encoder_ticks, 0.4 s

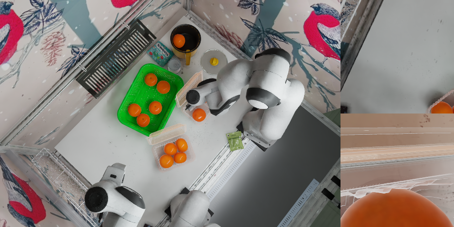R joints 19 14 -1 -156 -47 152 114, 317 -220 45, -5 -37 -93, -10 -92 38, 76. L joints 12 -46 4 -143 2 97 34, 299 396 452, 0 -1 -100, 42 -91 1, 0. Camera 211 190 1523, 12 -14 -98, -74 -67 1
2262,2206,2035,270,1515,3782,3345,76,2182,1527,2090,424,2075,3155,2438,0

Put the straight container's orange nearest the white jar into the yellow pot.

2263,2197,2037,265,1514,3781,3347,76,2182,1527,2090,424,2075,3155,2438,0
